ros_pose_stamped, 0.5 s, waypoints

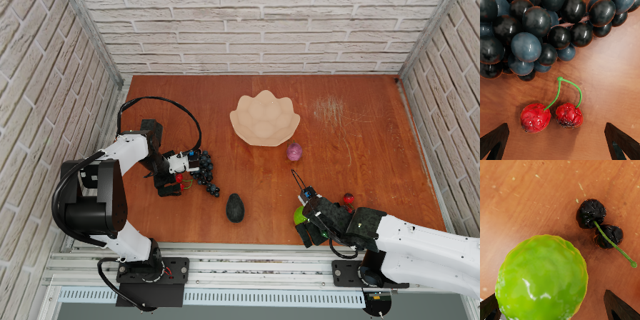R 136 -157 40, 40 19 -90, 50 -86 4, 92. L 270 268 39, 3 -24 -97, -96 -26 3, 92. Camera -131 34 862, 50 3 -86, 2 -100 -2
right_pose: {position: {x: 0.1362, y: -0.1571, z: 0.0398}, orientation: {x: -0.939, y: -0.258, z: -0.223, w: 0.039}}
right_gripper: {position: 0.0918}
left_pose: {position: {x: 0.2698, y: 0.2679, z: 0.0389}, orientation: {x: 0.790, y: -0.601, z: 0.088, w: 0.087}}
left_gripper: {position: 0.0918}

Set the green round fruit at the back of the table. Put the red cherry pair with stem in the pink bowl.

right_pose: {position: {x: 0.1490, y: -0.1391, z: 0.0326}, orientation: {x: -0.932, y: -0.263, z: -0.242, w: 0.066}}
right_gripper: {position: 0.0840}
left_pose: {position: {x: 0.2760, y: 0.2643, z: 0.0182}, orientation: {x: 0.791, y: -0.598, z: 0.097, w: 0.081}}
left_gripper: {position: 0.0831}
